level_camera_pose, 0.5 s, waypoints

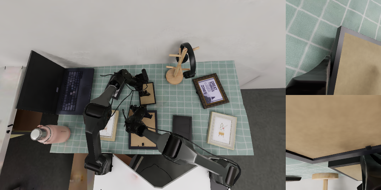R -68 877 169, 29 77 57, -89 -1 46, 0. L -56 848 289, 54 84 -5, 25 -22 -94, 93. Camera 893, -9 96 27, 100 9 0
R483719292529577557411499546000 L486712322554584495525478406093

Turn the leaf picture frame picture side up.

R486720292530576557412500547000 L486699313531595495514490402078
